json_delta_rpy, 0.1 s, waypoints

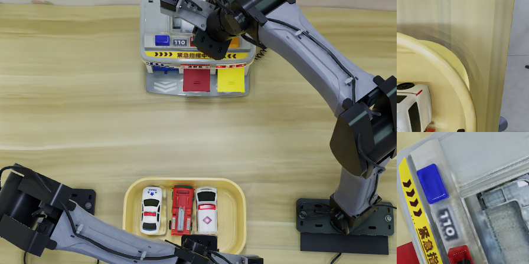R 322 8 158, 14 43 -89, 94 -33 -1, 0. L -95 -25 53, 13 -16 -98, -99 -3 -12, 3. Camera -87 -10 1053, 24 1 -97, 4 -100 0

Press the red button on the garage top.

{"right": {"position": {"x": 0.8, "y": 0.7, "z": -2.3}, "rotation": {"roll": 0.4, "pitch": -0.6, "yaw": 0.1}}, "left": {"position": {"x": -7.8, "y": -4.7, "z": 0.0}, "rotation": {"roll": 0.4, "pitch": 1.3, "yaw": 0.5}, "grip": 0.00}}
